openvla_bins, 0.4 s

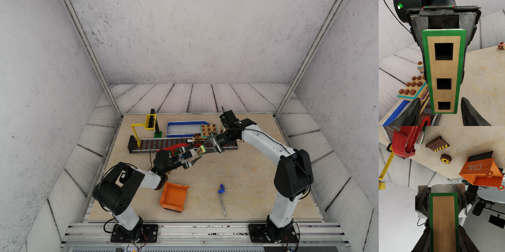R 61 113 780, -84 48 26, 42 87 -26, 31. L 39 128 810, 89 -35 29, 42 88 -23, 52. Camera 880, -1 -66 -75

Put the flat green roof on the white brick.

128 129 129 127 129 128 0 123 131 127 128 129 130 145
